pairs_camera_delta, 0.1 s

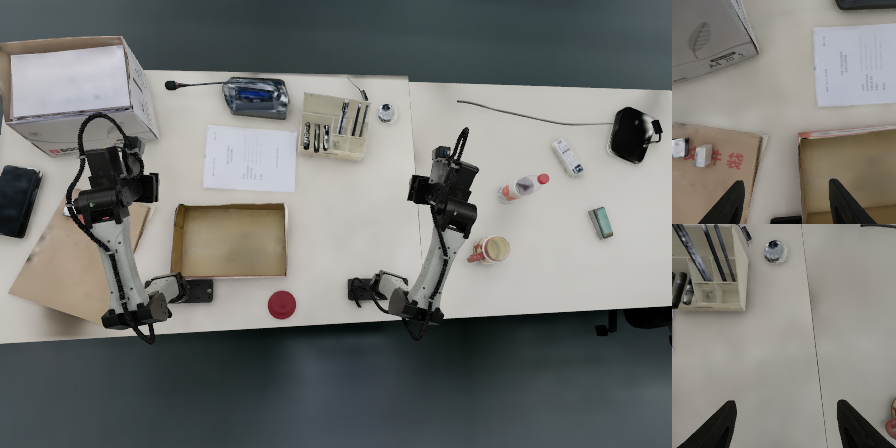R 238 -108 1095, -10 -36 93, 99 8 14, 72. L -477 -106 1016, -10 -27 96, 99 9 13, 61. Camera 1331, 14 -15 -98

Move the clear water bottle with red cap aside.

R: position x=+31 y=-10 z=+4 rotation rx=+3.1 ry=+2.9 rz=+3.4 grip=-1 | L: position x=+14 y=-1 z=+9 rotation rx=-0.2 ry=+0.8 rz=+6.4 grip=-1
